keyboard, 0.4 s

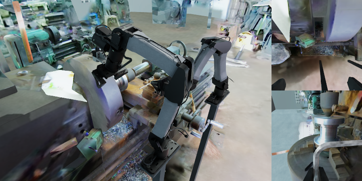R 101 570 929, -70 15 70, 10 99 -11, 9. L -122 402 672, -32 90 30, 69 1 72, 92. Camera 1787, 0 56 83, 100 0 0

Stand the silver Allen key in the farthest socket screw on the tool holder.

R> f5 i1 l1 x9
